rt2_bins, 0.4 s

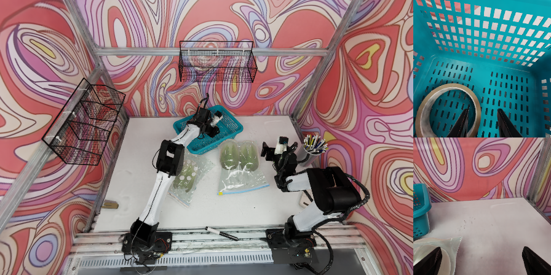R 406 -302 127, 99 -5 -16, -6 -100 -4, 90. L 580 -17 47, 45 -56 -69, -75 -66 4, 31. Camera -141 67 862, 63 -2 -77, -3 -100 1

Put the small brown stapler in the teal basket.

0 128 128 128 128 128 128 1 92 157 186 126 124 143 165
